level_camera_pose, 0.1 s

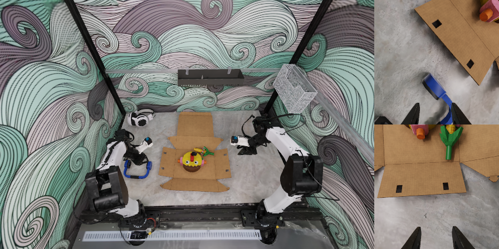R 290 755 443, -45 89 6, 9 -3 100, 36. L -248 784 409, 36 91 20, 71 -14 -69, 36. Camera 890, -1 76 65, 100 1 0
R573689361455589506509497600036 L438696352536591520571486431036

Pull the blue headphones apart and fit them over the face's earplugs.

R573688357454589504508500600036 L428696348524595519584489448036
